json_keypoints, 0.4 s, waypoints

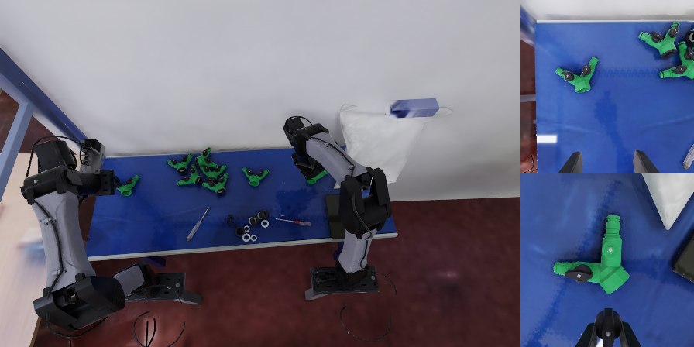R 351 -225 94, 11 -24 -96, -88 -47 1, 19. L 264 389 233, 48 -1 -88, 0 -100 1, 41. Camera -100 -39 951, 46 -1 -89, -3 -100 0
{"right": {"points": [337.0, -195.5, 209.8, 367.9, -215.2, 93.8, 333.2, -233.8, 94.4]}, "left": {"points": [206.5, 390.3, 338.3, 263.7, 358.9, 233.1, 263.6, 419.7, 232.4]}}

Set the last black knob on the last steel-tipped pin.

{"right": {"points": [362.7, -243.6, 184.5, 388.9, -258.1, 66.9, 356.3, -273.6, 67.1]}, "left": {"points": [206.6, 390.4, 337.9, 263.6, 359.0, 232.6, 263.8, 420.0, 232.1]}}
